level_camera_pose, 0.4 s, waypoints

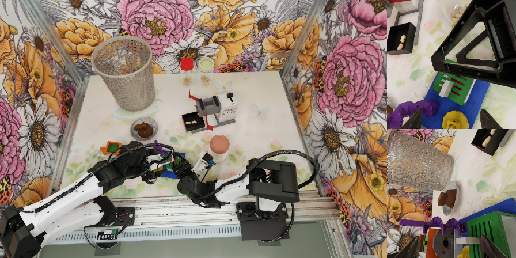R -52 826 345, -41 24 88, 40 91 -6, 64. L -122 805 323, 58 70 43, 28 32 -90, 62. Camera 937, 0 86 51, 100 0 0
R487706336459524588540591494064 L469701331558570543528532410062

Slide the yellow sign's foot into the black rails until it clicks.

R495706327459534585574567509095 L474687336548583529507530405095
